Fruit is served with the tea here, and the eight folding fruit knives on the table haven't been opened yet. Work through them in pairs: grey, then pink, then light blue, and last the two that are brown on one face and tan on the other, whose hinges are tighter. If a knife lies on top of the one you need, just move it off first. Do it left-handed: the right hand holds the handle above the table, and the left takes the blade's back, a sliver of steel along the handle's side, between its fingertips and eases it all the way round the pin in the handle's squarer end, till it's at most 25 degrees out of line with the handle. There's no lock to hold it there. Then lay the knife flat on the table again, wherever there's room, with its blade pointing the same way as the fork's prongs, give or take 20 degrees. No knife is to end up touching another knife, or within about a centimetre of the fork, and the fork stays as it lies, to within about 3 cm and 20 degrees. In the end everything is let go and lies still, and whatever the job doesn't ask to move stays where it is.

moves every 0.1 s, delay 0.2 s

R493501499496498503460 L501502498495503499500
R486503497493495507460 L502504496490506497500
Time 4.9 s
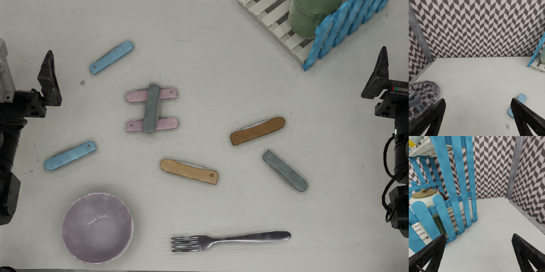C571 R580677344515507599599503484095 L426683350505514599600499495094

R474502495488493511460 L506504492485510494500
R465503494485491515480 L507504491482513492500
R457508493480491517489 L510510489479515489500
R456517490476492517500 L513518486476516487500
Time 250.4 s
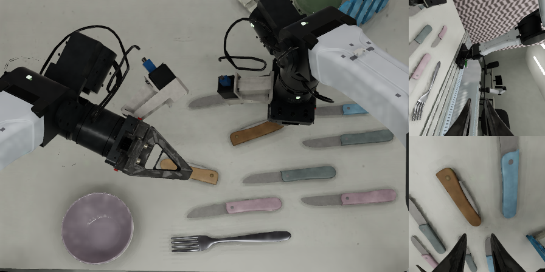C571 R532704331500600501508499600035 L493663293590520460509404473020

R505520496498501497500
R506520495497501497500
R506522495497501497500
R506522495497501497500
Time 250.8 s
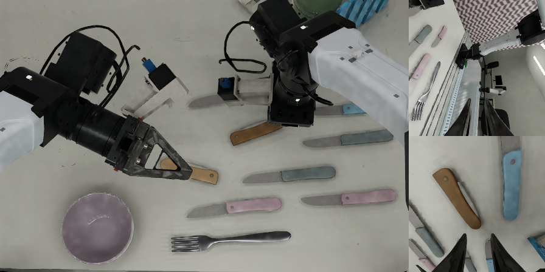C571 R532705331499600502508499600035 L493663293590520460509404473020

R506521495496501496500
R506519494496501496500
R506518495496501496500
R506517495496501496500
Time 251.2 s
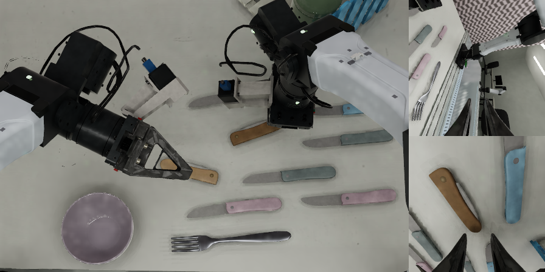C571 R532706331499600502508498600035 L493663293590520460509404473020

R506517494496501496500
R507517494495501496500
R507517493495501496500
R507517493495501496500
R507517493495501496500
R507517493495501496500
R507517493495500496500
R506515494496501496500
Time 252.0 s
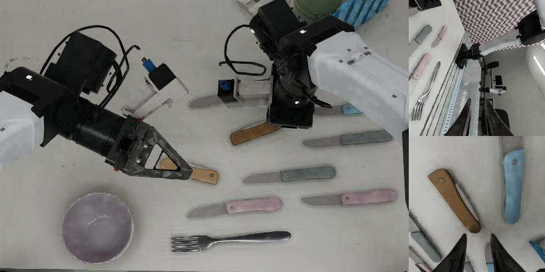C571 R532707331499600502508498600035 L493663293590520460509404473020

R505510496498501497500
R504505498
R504504498
R504504498
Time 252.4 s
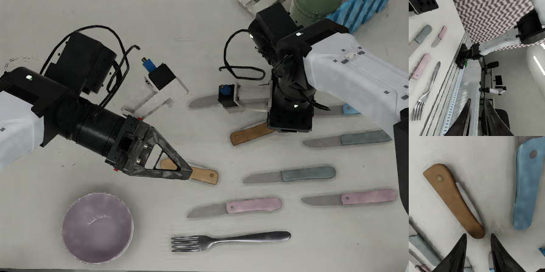C571 R532710330500600499508501600035 L493663293590520460509404473020

R503504499
R503504499
R503504499
R503503499
R504503499
R503503499
R503503498
R503503498
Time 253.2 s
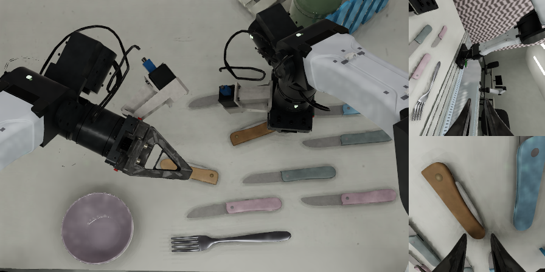C571 R533710330501600499508500600035 L493663293590520460509404473020

R503503498
R502503499
R502503499
R502503499
R502503499
R502503499
R502503499
R501502499
R501502499
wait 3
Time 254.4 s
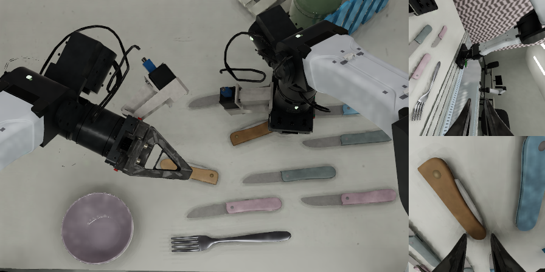C571 R533711329502600499509501600035 L493663293590520460509404473020

hold
R500500500499500500464
R500500500499500500464
R500500500500500500478
R500500500500500500478
R500500500500500500478
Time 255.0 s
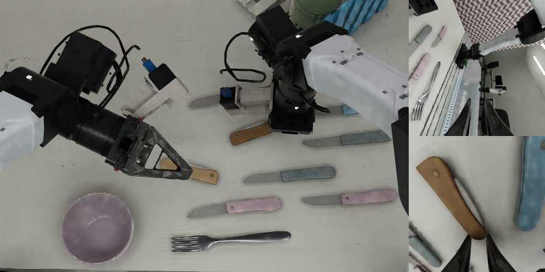C571 R533711329502600499509501600023 L493663293590520460509404473020

hold
R500494500
R500488500
R500473500
R500458500
R499461502
R499462500501494503490
R500463497500489504490
R498458497500481506490
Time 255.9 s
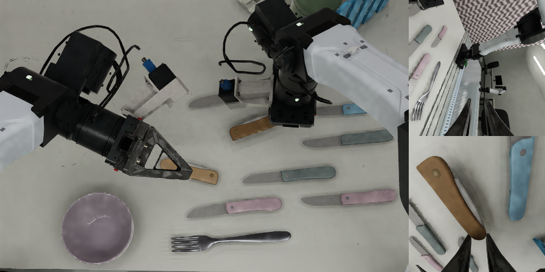C571 R533705330503600497509502600023 L493663293590520460509404473020

R496453498500476509490
R495452497501473511490
R495454495500471511490
R496457494501471511490 L509504512496499502500
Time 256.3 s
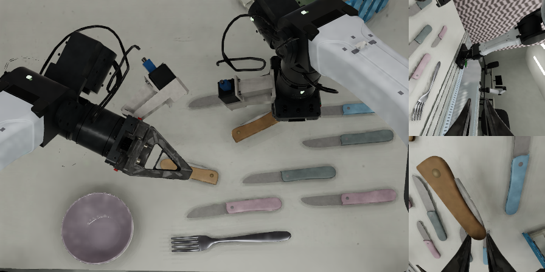C571 R532696330500600497490503599023 L493663293590520460509404473020

R496459493501471511490 L517508524491498504500
R497467494501478509490 L517508524492498504500
R498469494501481509490 L520510529491497504500
R498471495502482509490 L522511530490497504500
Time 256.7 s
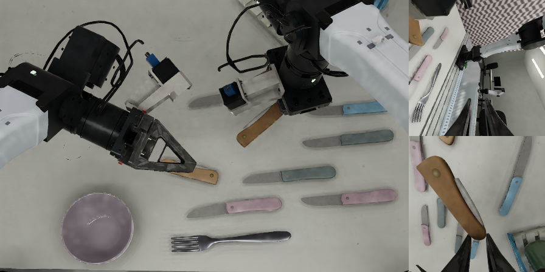C571 R530689329494600495465503594023 L496664298590519461512403479020

R498470495502481509490 L527512536489497504500
R498472497503485508490 L522511529492498504500
R498472497503485509490 L524511526492498504500
R498473496503486509490 L526510524492498504500
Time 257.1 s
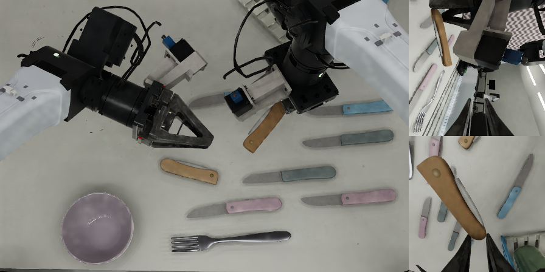C571 R530686328491599493451502587023 L502667308591519462516402489020

R499473497503486509490 L528511524492498504500
R498473497504487508490 L526513523492498504500
R498474497504489508490 L521511519494498503500
R498476496503491507490 L519510515496498503500
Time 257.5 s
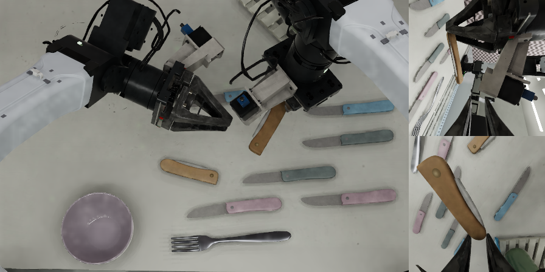C571 R529684328488599492441499581023 L508669314591518462518402498020

R496477494502491507490 L519508513498498502500
R493477492502491508490 L519507512499498502500
R492477490501492508490 L519507513
R493478491501492507490 L517507511501498502500
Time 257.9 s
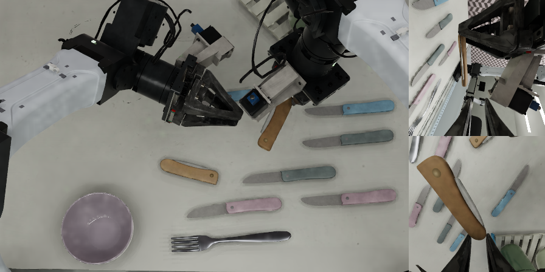C571 R531682329486599493437497577023 L512671316591517462520402506020

R495478493502493506490 L515509509499498502500
R495478494503494506490 L515510508499498502500
R495479495503494506490 L514510507
R496480495502495506490 L511509506
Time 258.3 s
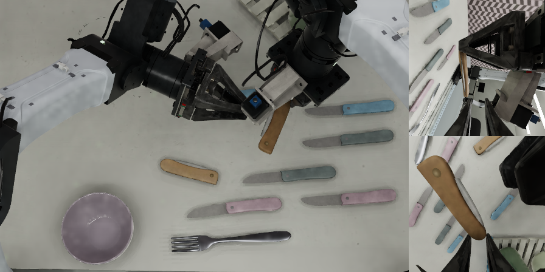C571 R530682328485599492434496575023 L515671318591516462520402507020

R496480495502496505490 L509508505
R496481496502497505490 L507507504
R497481496503498505490 L507508504
R497482496502498505490 L507508504
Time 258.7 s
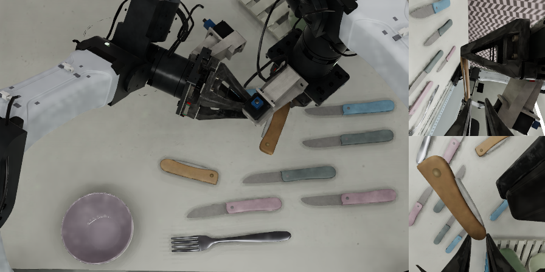C571 R530681328484598492432495573023 L516671319591516462521402508020

R497482496502498505490 L507508504
R497482496502498505490 L507508504
R497482496502498504490 L507508504
R497482496502498504490 L507508504
R498484497502498504490 L506507502
R498486497502498503490 L504505501
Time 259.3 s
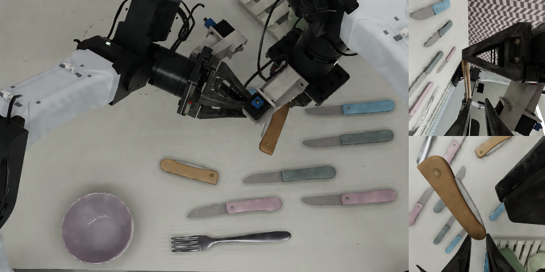C571 R529680328483598492432494573023 L517672319591517463521403507020

R498488497502499503490 L502501501
R499488497502499503490
R499488497502499503490
R499488497502499503490
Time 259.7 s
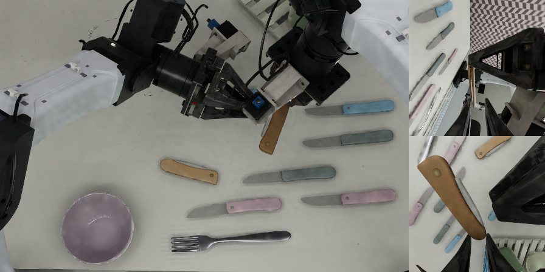C571 R529680328483598492431494573023 L518673319591518463522403507020

R499489497501499503490
R499490497501499503490
R499490497501499503490
R499490497
R499490497
R499490497
R499491498
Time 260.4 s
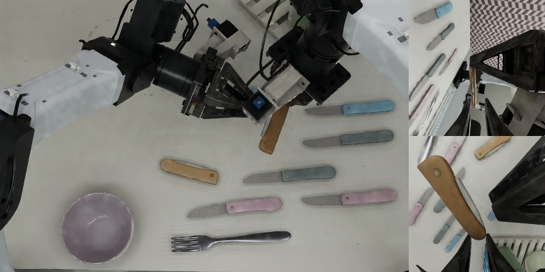C571 R529679328482598493431493572023 L518673320591518463522403507020

R500494499
R500497500
R500498501
R500498501
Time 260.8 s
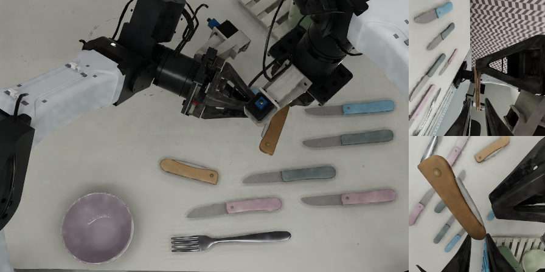C571 R529677327480598493431491572023 L518673320591518463522403507020

R500498501
R500498501
R500498502
R500498502
R500499501
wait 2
L502500497499501500500
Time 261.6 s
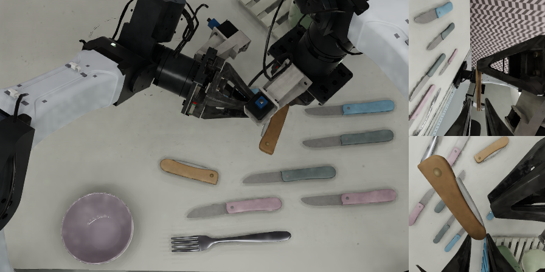C571 R529677327480598493431491572023 L518673320591518463522403507020

L504500494
L505500492499503500500
L505501491
L504501491500503500500
L503501493
L502501494
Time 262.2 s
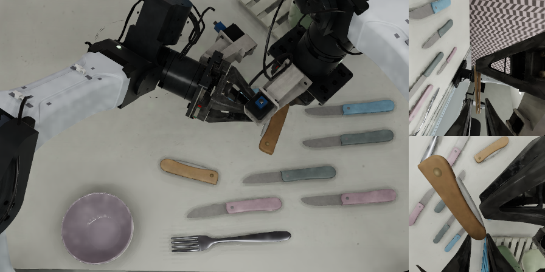C571 R529677327480598493431491572023 L520673317590518461522403507020

L501501495
L500501496
L499502497
L499502497
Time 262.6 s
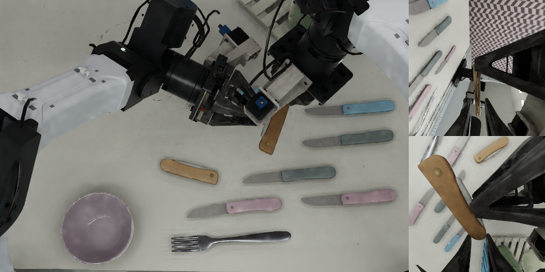C571 R529676327480598493431491572023 L521673316590518460522403506020

L498502497
L498502497
L498503497
L498502497
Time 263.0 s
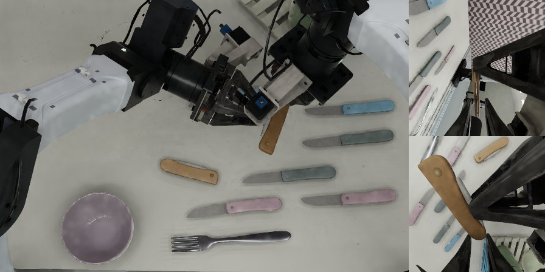C571 R529676327480598493431491572023 L521673316590517460521402505020

L498502497
L498503497
L498503497
L498503497
L498503497
L498503497
L498503497
L498502497
L499501498
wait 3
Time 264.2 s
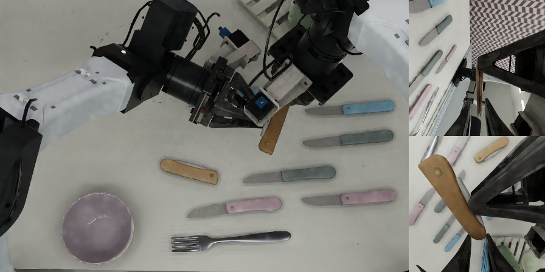C571 R529677327480598493431491572023 L521674315590518460522403507020

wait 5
L499498500
L499498500500501500480
L500498500500501500480
L500498500500501500493
hold
hold
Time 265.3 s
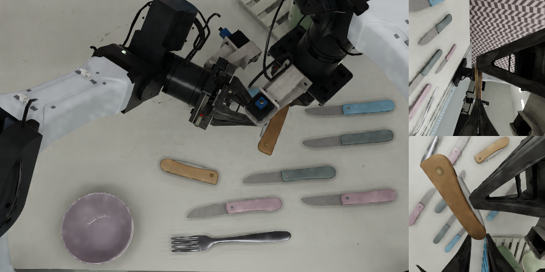C571 R529677327480598493431491572022 L521674315590517459522403506000

hold
hold
hold
hold
hold
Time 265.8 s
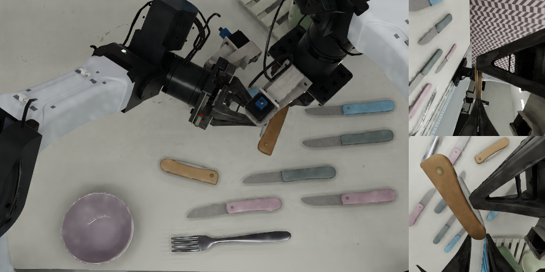C571 R529677326480598493431491571022 L521673315589518459522403506000

R502500502500502499490 L499499502500498500500
R502500502500503499490 L499499503501497500500
R504501503499507499490 L497499505501494500500
R505501503498510499490 L495499507502490500500
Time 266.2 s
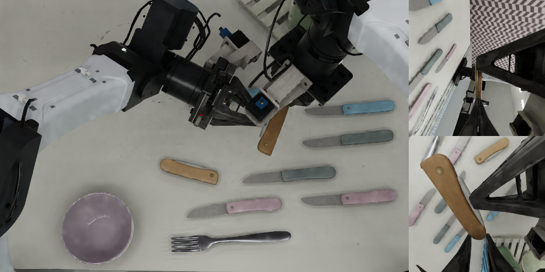C571 R529677327480598493431491572022 L521673315589518459522403506000

R507502503497517499490 L491498510503484501500
R510503505496523499490 L488498514504479502500
R512503505495527498490 L488498517505475502500
R514503505495529498490 L488497519506474502500
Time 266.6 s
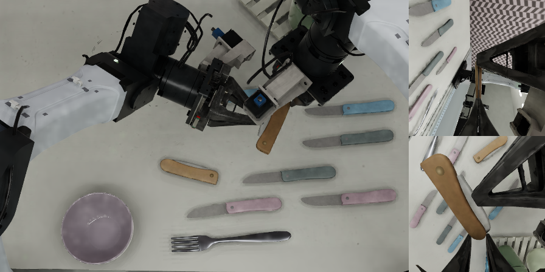C571 R529677327480598492438493578022 L519673316593519469522403507000

R514502504495530497490 L488497518506473501500
R513503502494531497490 L487497518506473501500
R511502501494531497490 L487498518506472501500
R510502500494531497490 L487498517506473501500
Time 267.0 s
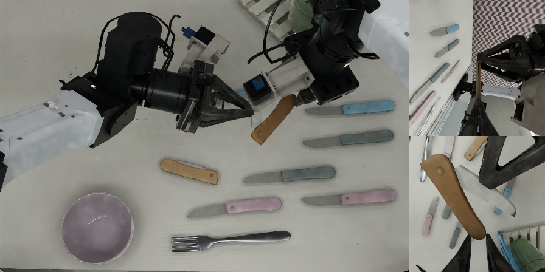C571 R533678327479598492463500593022 L515673321597523496523403507000

R509501499494531497490 L488497516506472501500
R508501498495531497490 L487497515506472501500
R506501497495531497490 L487498514506472501500
R504501497495531497490 L487498514506472501500
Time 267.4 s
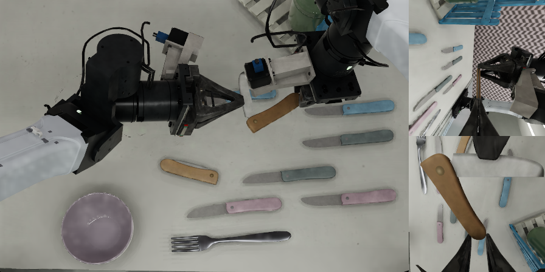C571 R535678327479598492486505599022 L512672324595524518523403508000

R502501498494531498490 L486498515506472501500
R500501498495531498490 L486499514506472501500
R498501498495531498490 L485499513506472501500
R496500497495531498490 L485499512507472501500
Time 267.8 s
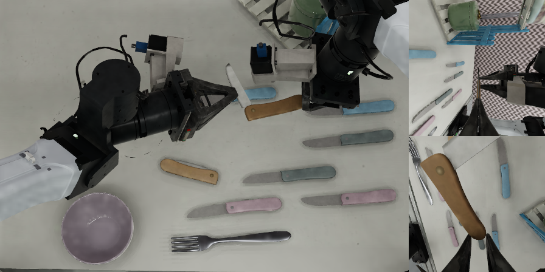C571 R537678325480598492514511598022 L509672327587525542523403508000

R493500497495530498490 L484498511507472501500
R491500497495530498490 L484499510507472501500
R489499497495529498490 L484498509506473501500
R488499497496528499490 L484499508506474501500
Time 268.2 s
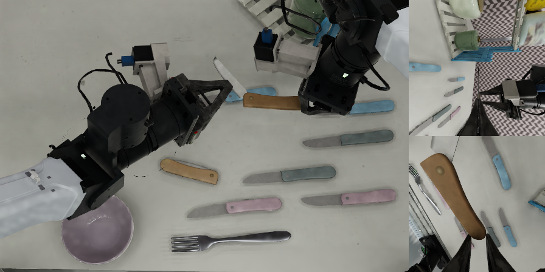C571 R537678324480598492541516590022 L507672330573523564523403509000

R489500498497522499490 L486499506505480501500
R489500499498519499490 L488500505505482501500
R490501499497518499490 L489501505505483500500
R493502500498513499490 L491502504504488500500
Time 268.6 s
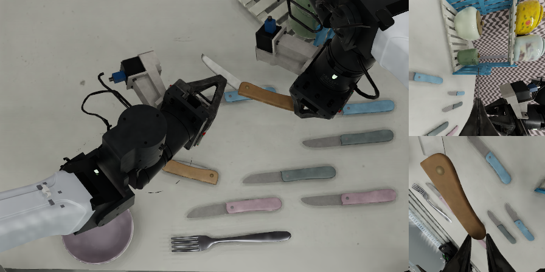C571 R535677322479598492560519578022 L505671332559521578523403509000

R495502501499509499490 L493501503503492500500
R496502502500505499490 L494501502502495500500
R497502503501504499490 L495501501502497500500
R498502504 L496501501501497500500
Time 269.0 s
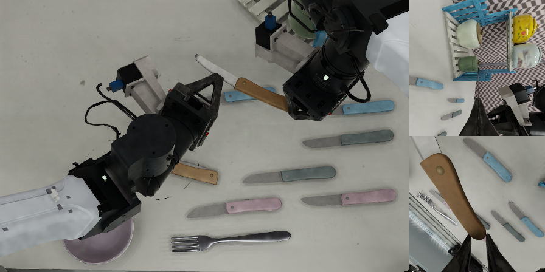C571 R533677321479597492567520572022 L504671332552520583523403509000

R499502504 L496501501
R499502504 L496501501
R499502504 L496501501
R499502504 L497501501
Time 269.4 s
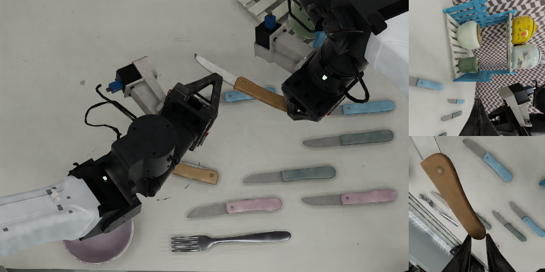C571 R533677321479597492568520571022 L504671333551520583523403509000

R499502504 L497501501
R499502504 L497501501
R499502504 L497501501
R500502503 L497501501
R500502503 L497501501
R500502503 L498501500
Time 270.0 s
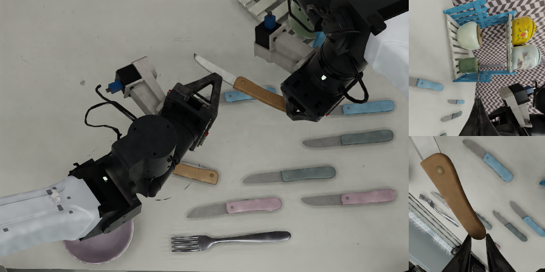C571 R533677321479597492569521570022 L504671333551520584523403509000

R501502503 L498501500
R501502502 L498501499
R501502502 L498501499
R501502502 L498501499
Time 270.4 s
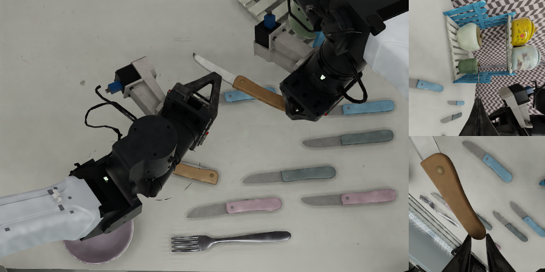C571 R532677321479597493569520570022 L503671333550519585523403509000

R501502502 L498501499
R501502502 L498501499
R501502502
R501502502
R502502502
R502501502
R502501502 L500500500500500500520
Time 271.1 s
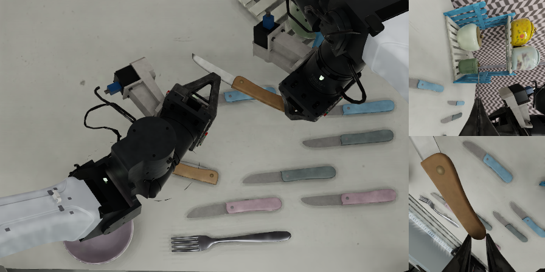C571 R532677321479597493569520570022 L503671333550519585523403508000

R501501502 L500500500500500499520
L500500500500500499515
R500500498 L501498501
R500500496497499502490 L502496501
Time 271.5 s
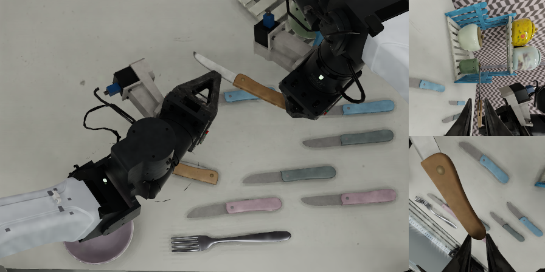C571 R533678323481598495569517570022 L503672332549520585523403509020

R499500496497499502490 L502496501
R498500495497499502490 L502496501
R498500495497499502490 L502496501
R498500495497499502490 L499495496
R498500495497499502490 L496494491
R498505497498494500490 L491492483
R499511499500489498490 L488487477
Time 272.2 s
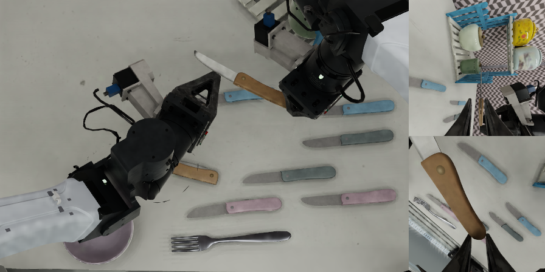C571 R533678323481598496569516570022 L502673332549521584524403510020

R500520504501482496490 L481482487501503494500
R501528508502478493490 L476483498500507490500
R500533509502476492490 L470485508499510489500
R499535508502477492490 L466484511499513488500
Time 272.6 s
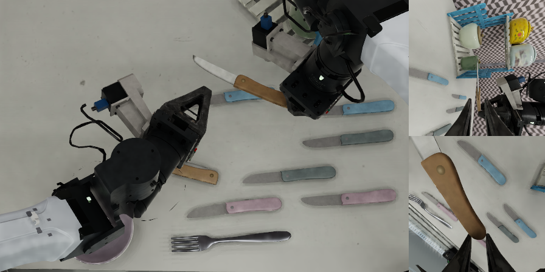C571 R534680325484599497563512577022 L497670326552518584521403508020

R499531507502478494490 L473479507501516487500
R499533507502479494490 L476475504503519487500
R499536508501479494490 L478475502504522487500
R498537507500479494490 L478475501505522488500
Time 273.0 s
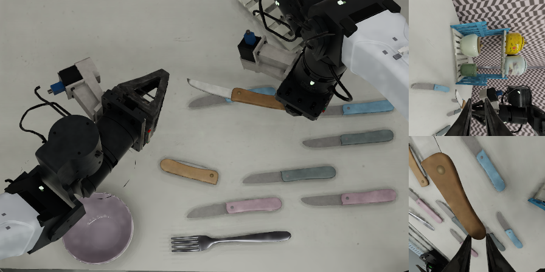C571 R534689328492600499548505588022 L482668333556515581513401510020

R497537505500480494490 L483474497507522489500
R498534503500482495490 L491475494508522491500
R497527501500486496490 L498479492507519493500
R497524500499490498490 L504485491505515496500
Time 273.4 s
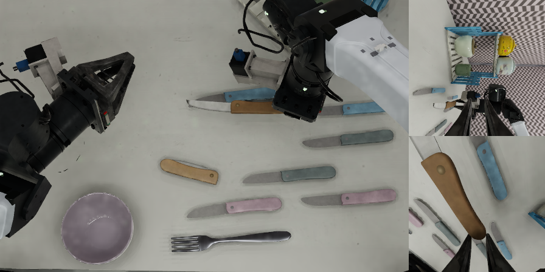C571 R534699331499600500532500595022 L471664337568507573504400506020

R497522498498493499490 L507487492504511497500
R498522496497495499490 L506487494504507497500
R498521495496496499490 L503488497504505498500
R498517495496496499490 L502489499503503498500
